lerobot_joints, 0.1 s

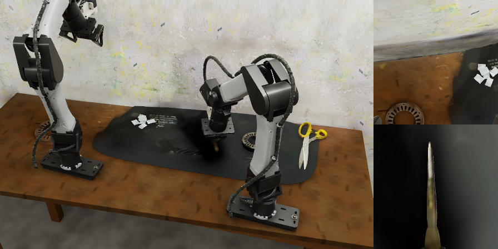R joints 42 92 48 -29 4 15, 242 -102 33, 26 15 -95, 45 -89 -2, 12. L joints 13 78 99 -84 5 11, 277 357 314, 46 1 -89, 1 -100 -1, 93. Camera -767 -338 905, 75 25 -61, 31 -95 0
{"right_j1.pos": 42.3, "right_j2.pos": 91.7, "right_j3.pos": 48.0, "right_j4.pos": -29.0, "right_j5.pos": 3.5, "right_j6.pos": 15.3, "right_grip.pos": 13, "left_j1.pos": 12.7, "left_j2.pos": 77.8, "left_j3.pos": 99.2, "left_j4.pos": -84.3, "left_j5.pos": 5.2, "left_j6.pos": 11.2, "left_grip.pos": 100}

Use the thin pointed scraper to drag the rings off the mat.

{"right_j1.pos": 43.0, "right_j2.pos": 93.6, "right_j3.pos": 45.8, "right_j4.pos": -25.5, "right_j5.pos": 4.5, "right_j6.pos": 15.6, "right_grip.pos": 0, "left_j1.pos": 12.7, "left_j2.pos": 77.8, "left_j3.pos": 99.2, "left_j4.pos": -84.3, "left_j5.pos": 5.2, "left_j6.pos": 11.2, "left_grip.pos": 100}
